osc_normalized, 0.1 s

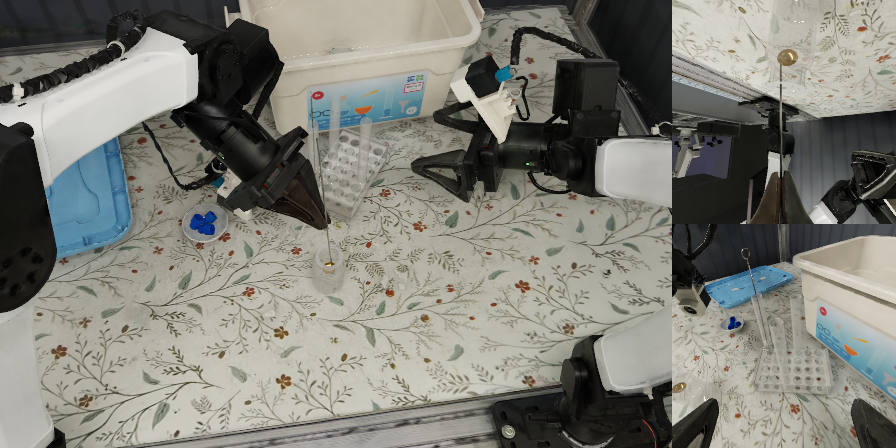R 332 -186 147, 46 83 -30, 86 -50 -7, 90. L 226 -25 161, -47 -61 -64, 80 -59 -3, 1. Camera -141 8 711, 54 -8 -84, -14 -99 0

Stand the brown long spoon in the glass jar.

[0.000, 0.000, 0.000, 0.000, 0.000, 0.000, -0.99, -0.003, 0.002, -0.041, 0.000, 0.000, 0.000, 1.00]
